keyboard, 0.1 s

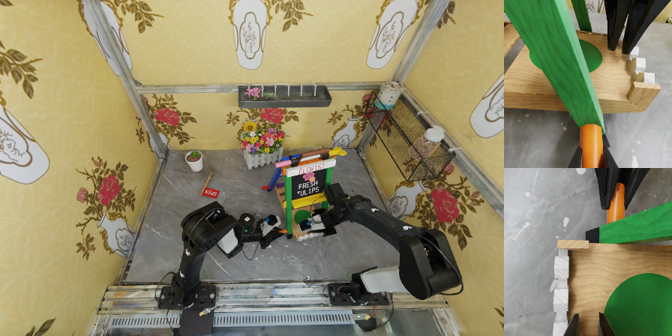R 223 807 362, -49 87 4, -26 -19 95, 16. L 106 844 365, 93 31 20, 23 -8 -97, 16. Camera 889, -1 76 65, 100 1 0

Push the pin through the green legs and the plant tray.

R> x1 L> x2
